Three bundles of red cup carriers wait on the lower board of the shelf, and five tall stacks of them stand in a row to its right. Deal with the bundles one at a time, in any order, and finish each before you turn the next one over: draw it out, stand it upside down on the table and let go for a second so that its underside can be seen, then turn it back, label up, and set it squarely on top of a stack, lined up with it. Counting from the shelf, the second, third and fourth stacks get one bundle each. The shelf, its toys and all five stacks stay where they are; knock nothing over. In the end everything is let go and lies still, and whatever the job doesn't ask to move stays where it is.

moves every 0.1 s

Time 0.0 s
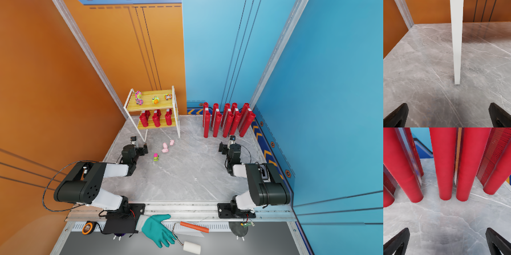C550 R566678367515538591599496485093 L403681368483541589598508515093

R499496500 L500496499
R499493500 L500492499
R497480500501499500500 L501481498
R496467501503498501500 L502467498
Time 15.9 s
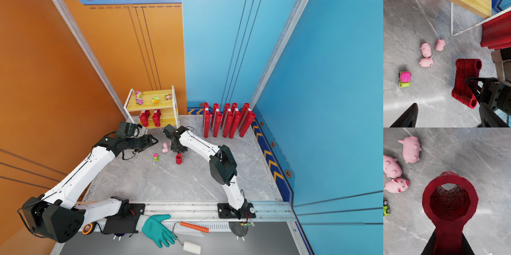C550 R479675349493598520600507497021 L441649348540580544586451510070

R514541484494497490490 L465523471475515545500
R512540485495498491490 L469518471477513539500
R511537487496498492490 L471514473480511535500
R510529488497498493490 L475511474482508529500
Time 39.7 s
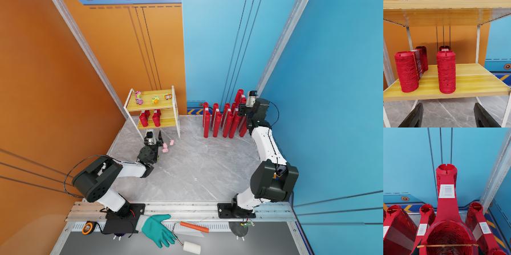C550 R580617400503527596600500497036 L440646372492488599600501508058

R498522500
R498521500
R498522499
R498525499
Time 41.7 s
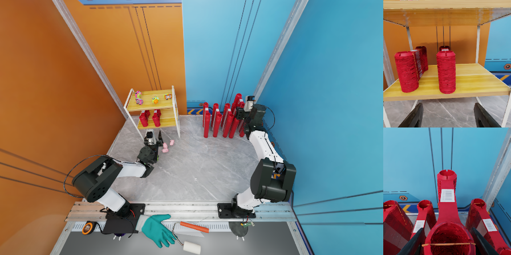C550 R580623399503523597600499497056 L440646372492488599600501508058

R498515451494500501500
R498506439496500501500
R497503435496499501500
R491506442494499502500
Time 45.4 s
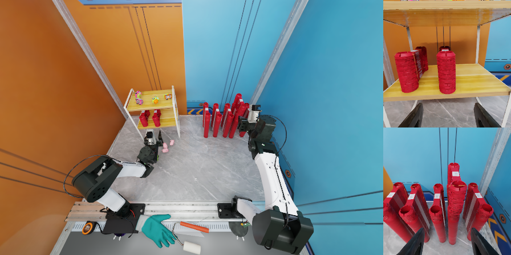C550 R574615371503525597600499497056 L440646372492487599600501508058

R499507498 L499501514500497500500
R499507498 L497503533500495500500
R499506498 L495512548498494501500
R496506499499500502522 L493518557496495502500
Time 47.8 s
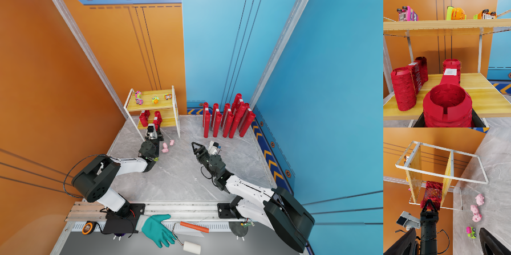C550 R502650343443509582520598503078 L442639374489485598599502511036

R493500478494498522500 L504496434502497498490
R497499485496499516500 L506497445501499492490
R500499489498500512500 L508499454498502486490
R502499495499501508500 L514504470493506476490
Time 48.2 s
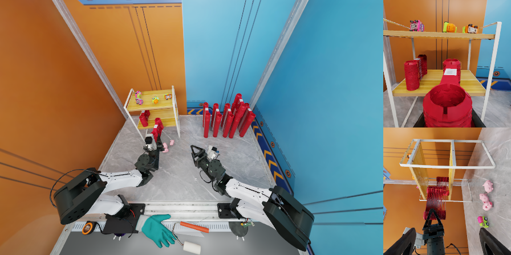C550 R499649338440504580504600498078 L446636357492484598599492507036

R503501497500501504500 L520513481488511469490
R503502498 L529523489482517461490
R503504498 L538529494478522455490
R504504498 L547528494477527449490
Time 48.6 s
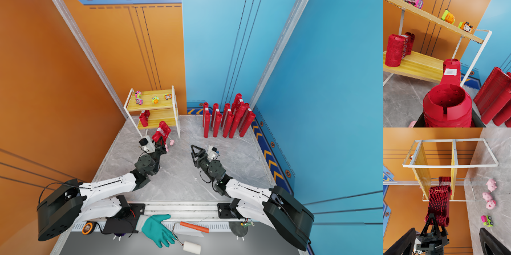C550 R499649338440503580501600498078 L453638352504497600589454495036

R503504498 L552528492476530445490
R503505498 L555528490475531443490
R503505498 L556523489476532442490
R503505498 L552517490478529445490
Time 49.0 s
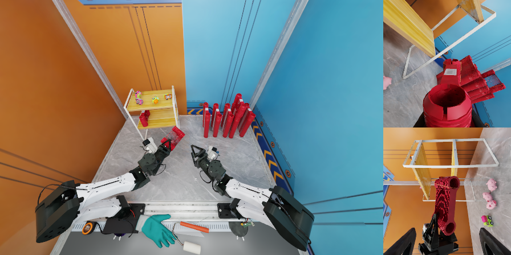C550 R499648338440502580501600498078 L467645350533509594550414491036

R503505498 L548514490480527449490
R503505498 L538508491485522458490
R503505498 L530502492489517464490
R503504499 L520497493494512474490
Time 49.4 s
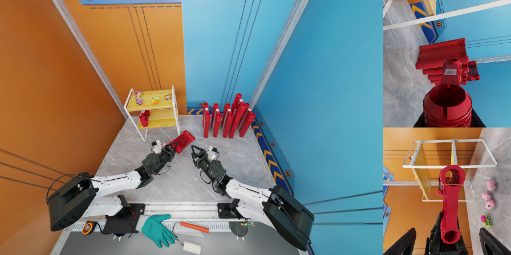C550 R500649338440503580501600498078 L477650348554509584514401502036

R502502499 L512494495498508482490
L506494496500505489490
L503496498501503493490
L502499498501502496490
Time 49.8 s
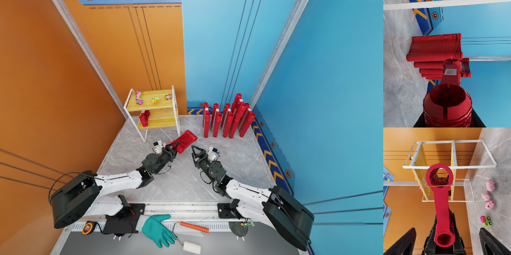C550 R500649338441502580501600498078 L479648348558505581504400503036

L502501498501501497490
L501502499
L501502499
L501502499
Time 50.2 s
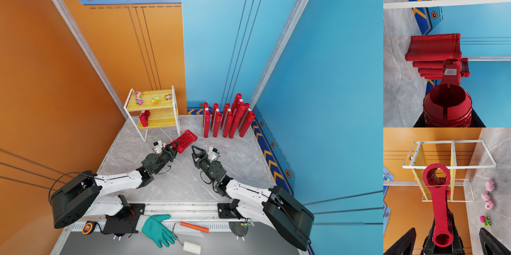C550 R500650337441503580502600498078 L480648348558504581503400503036

L501503499
L501503499
L501503499
L501503498
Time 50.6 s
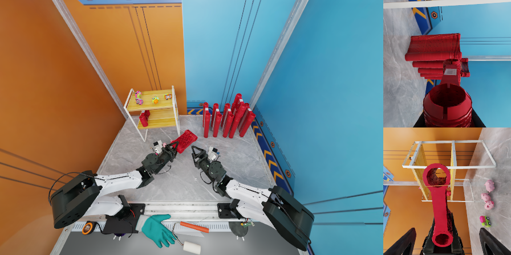C550 R500650337441503580502600498078 L480648348558504581503400503036

L501503499
L501502499
hold
hold
hold
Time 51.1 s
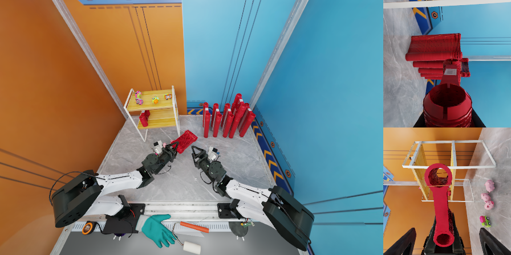C550 R500650337441503580502600498078 L480648348558504581503400503036

hold
hold
hold
hold
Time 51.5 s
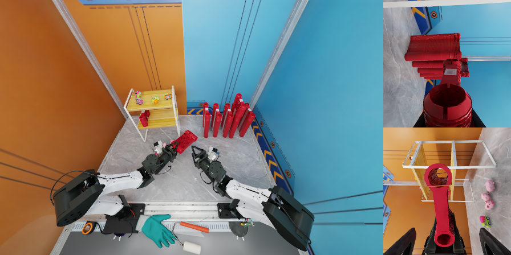C550 R500650337441502580502600498078 L480649348558503581502400503036

hold
hold
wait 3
R497498504501501500500
R495496509502502499500
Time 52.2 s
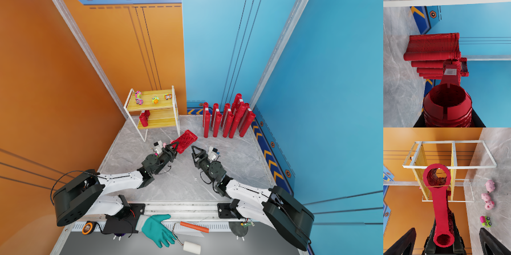C550 R500650337441502581502600499078 L480648347559503581501400502036

R488494519503503497500
R482490529505504496500
R478485535505503498500
R478485537505503500500
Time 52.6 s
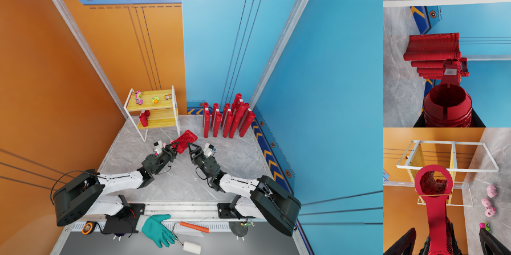C550 R495650343442504582506600500078 L480648347559503581501400502036

R483488530504502501460
R488491525503501501460
R494492516502501501460
R497492511502500501461
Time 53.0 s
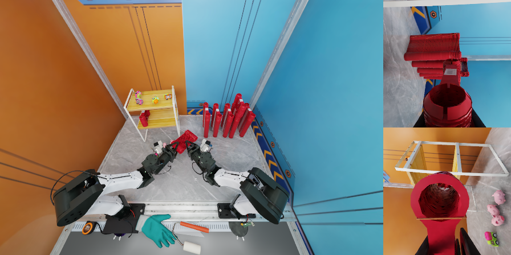C550 R491648350444502583506600502026 L480649347559503581502400502036

R498495508501500501471
R498497507501500500480
R498497507501500500480
R498497507500500500480
R498497507
R498497507
R498497507 L500499500500500500535
R498497507 L500499500500500500535
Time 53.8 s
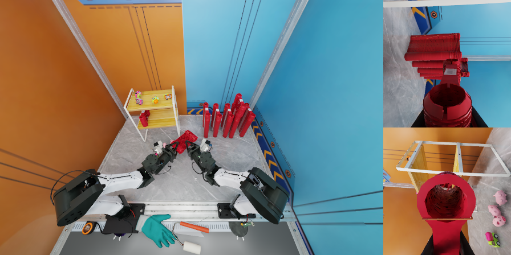C550 R491648350444502583506600502021 L480649348559503581502400503054

R498497507 L500499500500500500530
R498497504
R498497501
R499498500
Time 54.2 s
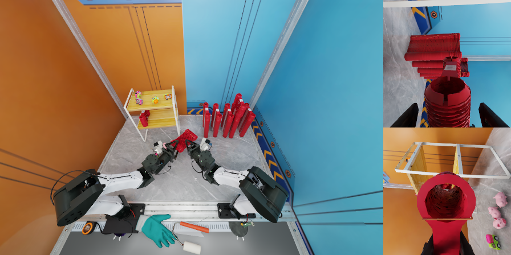C550 R491648352444502583507600502021 L480649348559503581502400503069

R499498500
R499497501 L499499498
R499497501 L498499497
R499497501 L491499488
R499497500 L484500478
R499497500 L476502468
R499497500500499499490 L474505464
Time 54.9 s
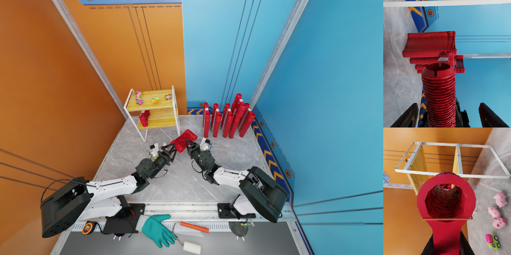C550 R491648352444502583507600502021 L475646340560499580499400500069

R498499500497496492490 L474509472497499504500
R498499500494493484490 L476514481496499507500
R497502497488488472490 L480519494493500512500
R496507493483483462490 L481524500491502517500
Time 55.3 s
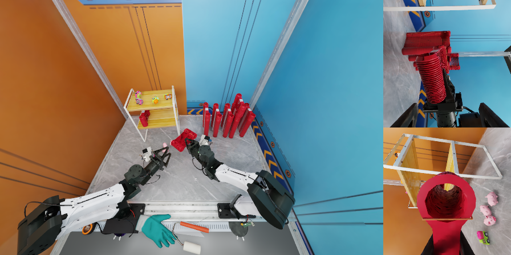C550 R490646354441516579522598497021 L467643334560499580499400500069

R493525488476478450490 L480527504489505523500
R493548482470475440490 L482525503488509527500
R496568475465474432490 L481521502486513531500
R500583470462473428490 L480524500483516536500
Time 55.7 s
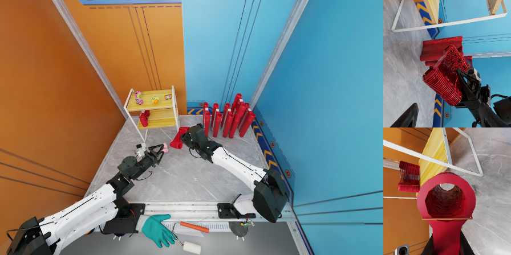C550 R483647357445558560566574488021 L458643339560517578519402506069

R505584463462474429490 L478529497480519540500
R510575459465475433490 L477534493477521543500
R517561460471480444490 L475538489475523544500
R523550464477484453490 L473540486474523545500
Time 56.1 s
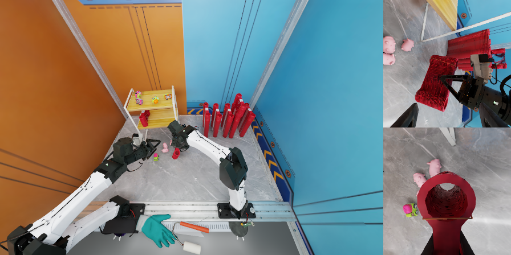C550 R477667353478594528597525493021 L450644344556549566555418515069

R525539468484490466490 L470537483474523544500
R522531474489494475490 L468534482474522544500
R520527479493497483490 L466530481475521543500
R515526486496499489490 L464528481476520543500
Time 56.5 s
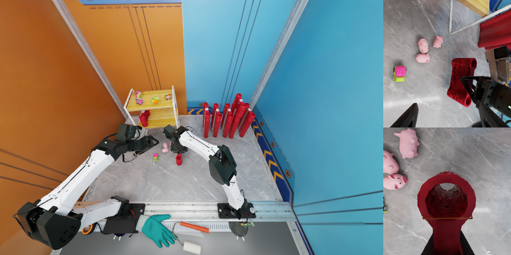C550 R479675348494598518600506499021 L443648346542579546584448514069

R513529489497499491490 L464526480477517541500
R512535488497499492490 L464523480478515539500
R511534489497499492490 L468519480480513535500
R510534490498500493490 L473516480482512532500
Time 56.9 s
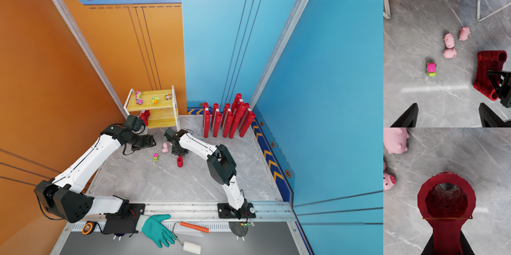C550 R480682348496598517600505499021 L436651346519593530597478507069

R509529491498500493490 L479513480484510526500
R510525490498500493490 L481511481486507522500
R510519490497500493490 L484509482488505517500
R510519490497500493490 L486508484490503513500
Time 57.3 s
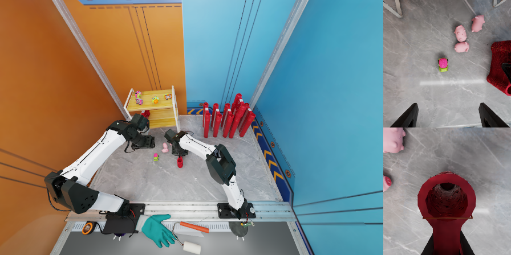C550 R480684348495598517600505499021 L434652345507597524600493501069

R510519490497500493540 L488507485491502510500
R510519490497500493540 L490507486492501508500
R510519489497500493540 L491507487492501507500
R511515488496500493512 L492507487492501507500
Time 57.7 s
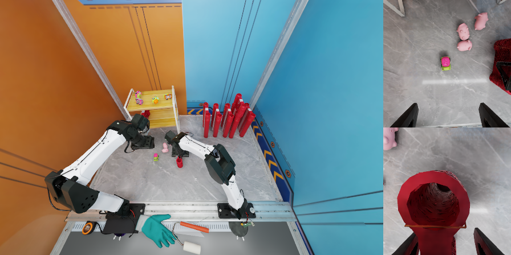C550 R481688347497599517600503499066 L433652345505597523600495501069

R508508491497500495506 L492507487492501507500
R506502494499500496500 L492507488492501507500
R506502494499500496500 L492507488493501507500
R507502494498500496500 L492507488493501507500
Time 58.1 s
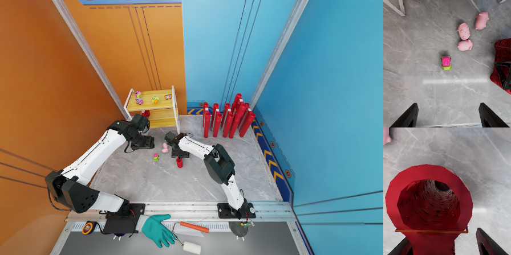C550 R481688347498599517600502500070 L433652344504597523600495501069

R507502493498500496500 L492507488493501506500
R507502494498501497500 L492507488492501506500
R507495492498501497500 L492507488492501506500
R507488491498500497500 L492507488493501506500
R507471488498500496500 L492507488493501506500
R506454486498500497500 L492507488493501506500
R510442486 L492507488493501506500
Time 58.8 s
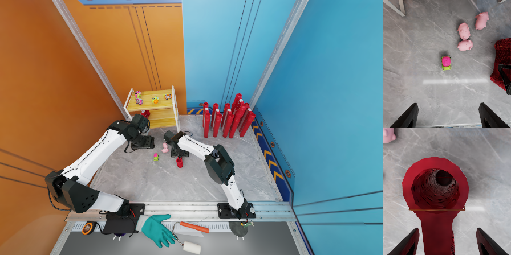C550 R480683346499599516600501501070 L433652344504597522600496501069

R517438485500501500500 L492507488492501506500
R538445484501504505500 L494507489493501506500
R552451486503505511500 L497505491494501504500
R567458488505508522500 L507504493496501503500
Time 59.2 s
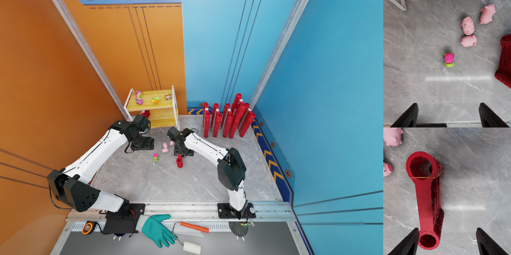C550 R491671342495598518600506497070 L433653343501598519600499500069

R571463494508510532500 L516505494497500503500
R565463497512511544500 L532508495497500503500
R557460499517510552500 L542510496497498502500
R541459500520509557500 L552511498498496502500
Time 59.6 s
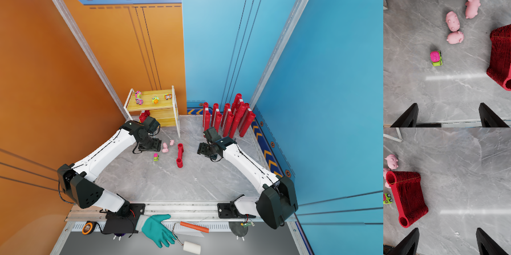C550 R520664339465588532588543479070 L445656341501599517600500495069

R528459500522508559500 L556512499498495501500
R514458499524505560500 L559512500499494501500
R509456498525505560500 L559513501500493501500
R505453498524504556500 L555512501500493502500
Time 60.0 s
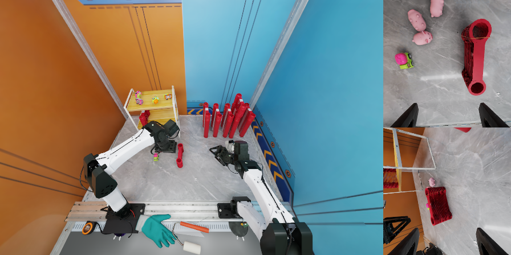C550 R532661338436552557547585476070 L466659341502599516600499494069

R504449498524503551500 L551511501500493502500
R502449499523500541500 L538509500500493502500
R502451497521499532500 L526509498499493503500
R500455497518497521500 L509506497498494504500
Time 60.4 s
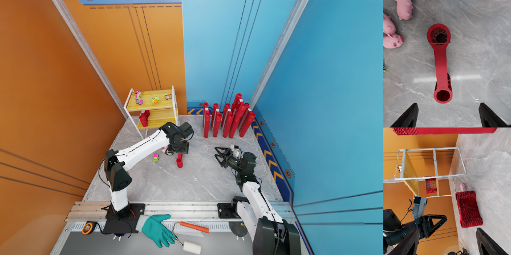C550 R535656339428515568508599487070 L482662342503598518600497496069

R499462496515497513500 L501505498498495505500
R498470496511497507500 L494504497498496505500
R498480495508497503500 L492504496498497505500
R499488496505498502500 L492504495498498505500
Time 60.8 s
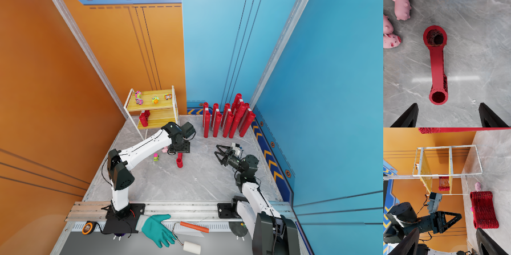C550 R534649339426504567501600496070 L483662342503598518600497498069

R499492496503498501500 L493504495498498505500
R500494496 L493504495498498505500
R500496496 L493504495498498505500
R500496496 L493504495498498505500
